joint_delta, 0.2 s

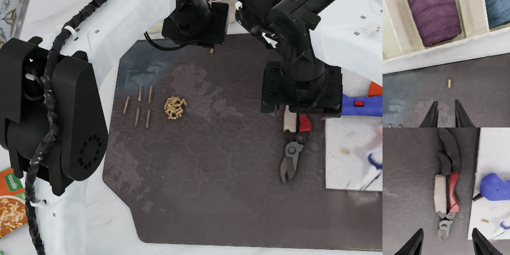R joints 42 125 108 -72 0 47, 314 -18 75, 1 1 -100, -8 -100 -1, 64. L joints -20 128 106 -54 -4 -10, 466 144 60, 27 -2 -96, -17 -98 -2, 21. Camera 10 11 719, 39 20 -90, 7 -98 -18

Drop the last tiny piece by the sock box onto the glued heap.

R500500500500500500501 L502521501515517512501
